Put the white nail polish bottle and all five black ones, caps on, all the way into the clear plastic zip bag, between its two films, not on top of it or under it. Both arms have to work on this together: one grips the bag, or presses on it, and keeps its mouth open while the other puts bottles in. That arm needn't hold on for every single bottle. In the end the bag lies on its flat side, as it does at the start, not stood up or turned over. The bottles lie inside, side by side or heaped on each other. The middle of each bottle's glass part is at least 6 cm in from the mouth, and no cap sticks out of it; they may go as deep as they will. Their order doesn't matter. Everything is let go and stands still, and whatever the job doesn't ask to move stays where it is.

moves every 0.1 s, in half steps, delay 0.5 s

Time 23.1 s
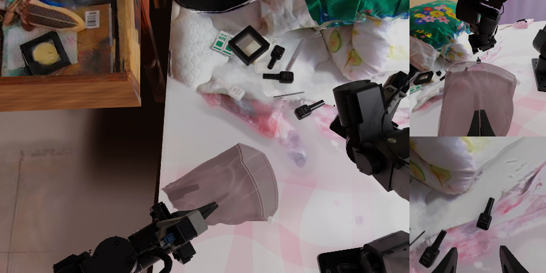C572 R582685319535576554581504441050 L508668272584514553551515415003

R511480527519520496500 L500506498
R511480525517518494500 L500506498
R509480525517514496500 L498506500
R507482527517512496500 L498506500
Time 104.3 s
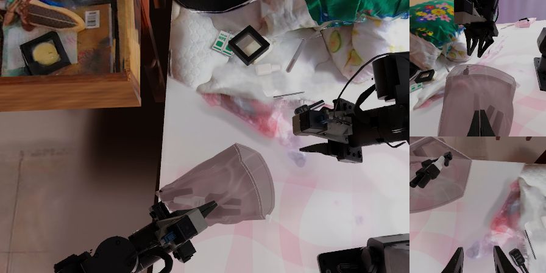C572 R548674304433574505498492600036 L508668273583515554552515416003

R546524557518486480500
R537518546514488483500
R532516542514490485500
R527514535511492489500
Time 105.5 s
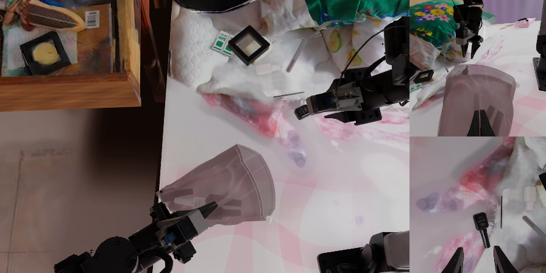C572 R563686324451587509477477595036 L508668272583515554552515416003

R511502513
R511500513
R511498513
R509500513
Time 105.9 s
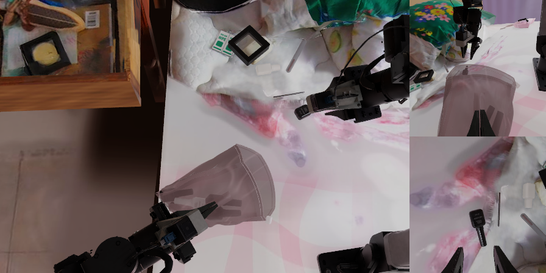C572 R564688326452587510476476594036 L508668272583515554552515416003

R509498513
R509500513
R509498513
R509498513
R509498513
R509498513
R509498513
R509500511
R505500507
R504500502
hold
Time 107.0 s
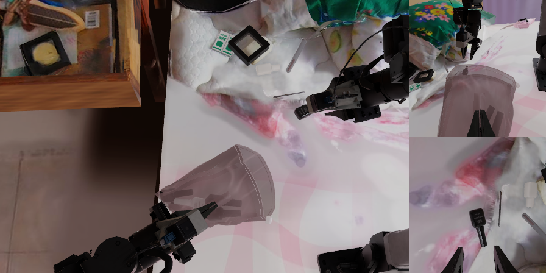C572 R564689326453588510475476594036 L508668272583515554552514416003

hold
R500504504
R499510506
R499526512
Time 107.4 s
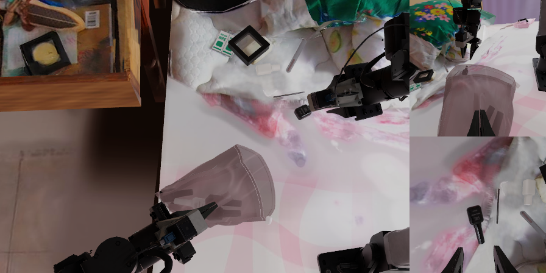C572 R565689327454588511475475594036 L508668272583515554552514416003

R497538514496500500500
R495550512492500499500
R493554509492500499500
R493548509494500499500
R493544505494500499500
R492536501492500499500
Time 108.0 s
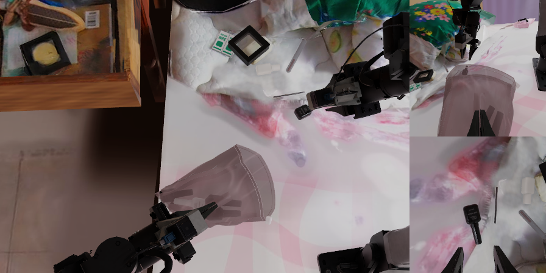C572 R566691329454588512475474593036 L508668272583515554552514416003

R490532499494500499500
R490522501
R490514499
R490510495
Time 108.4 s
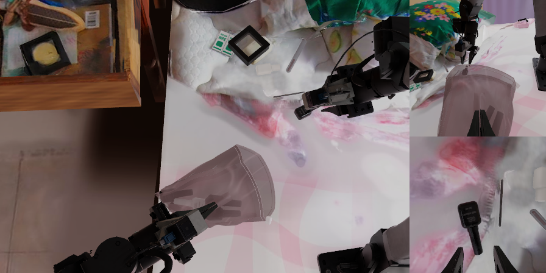C572 R566699332454588509475477594036 L508668272583515554552514416003

R490510495
R491510493494500499463
R491510493494500499463
R490508495496500500486
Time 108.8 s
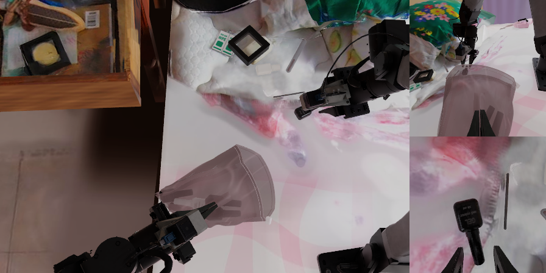C572 R566704332455589508474479594036 L508668272583515554552514416003

R488506495496500500487
R488506495496500500487
R490498495498500500490
R492488495500500500490
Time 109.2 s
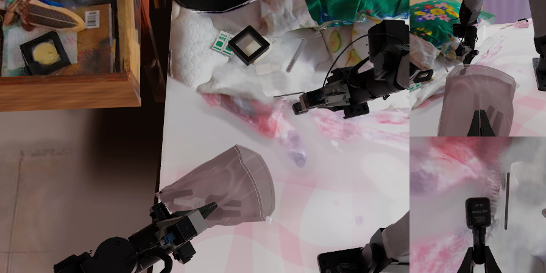C572 R566704332455589508474479594014 L508668272583515554552514416003

R495466493504500500490
R495442491510502503490
R490416481512504501490
R485400466512508501490
R472406439502516502490
R461422415490520501490
R450436398482524500490
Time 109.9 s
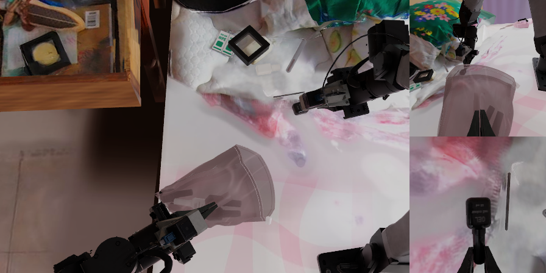C572 R566703332455589507474479594014 L508668272583515554552514416003

R451442394480528500490
R456452399480530500490
R461462408480530500490
R468474416480528500490
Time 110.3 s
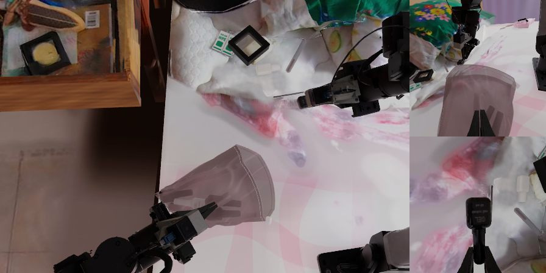C572 R564688328455588515478473594014 L508668272583515554552514416003

R480488438484524500490
R484492446486522501490
R485496446486518499490
R484496444486516499490
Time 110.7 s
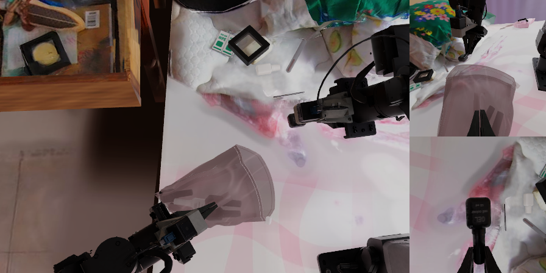C572 R556676313457590513486480597014 L508668272583515554552514416003

R487496450488514501490
R491500455488512501490
R492504459490510499490
R495506467492508499490
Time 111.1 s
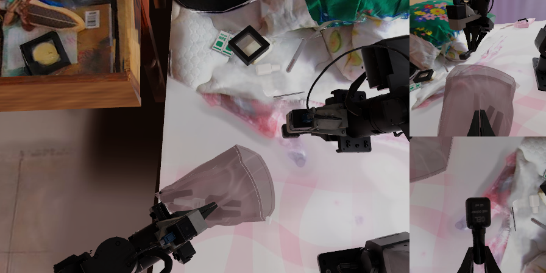C572 R552672306459590512495485599014 L508668272583515554552514416003

R495508467492508499490
R496508465490508499490
R494506461490506499490
R496504463492506499490
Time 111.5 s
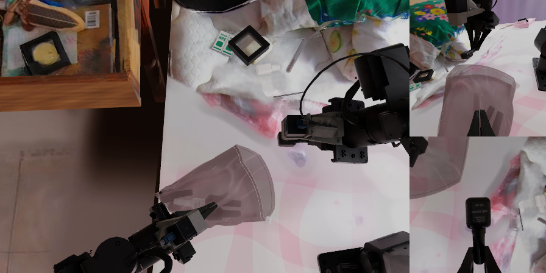C572 R550669301459591511500488599014 L508668272583515554552514416003

R497506470494506501490
R501508474494504501490
R500510476494504499490
R500512478494502499490
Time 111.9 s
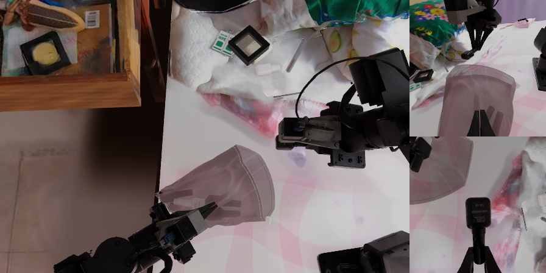C572 R549669299460591511503490599014 L508668272583515554552514416003

R500512478494502499490
R500510478
R500510478
R502510478
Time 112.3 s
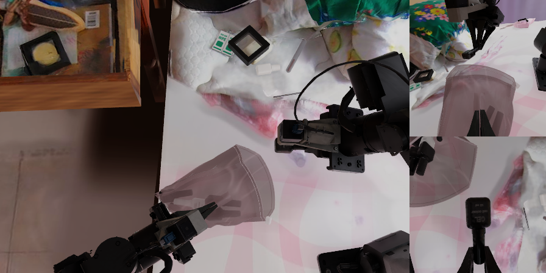C572 R548668297460591511505490599014 L508669272583515554552514416003

R502510478
R500510478
R500510480
R500510480
R500510480
R500510480
R500510480
R502508482
R501506488
R501504494
R500502496
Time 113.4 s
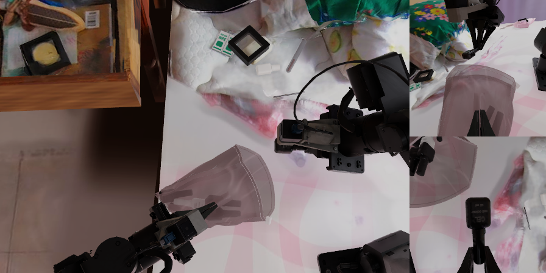C572 R548668297460591510505491599014 L508669272583515554552514416003

R500502496
hold
R500502496
R500502496
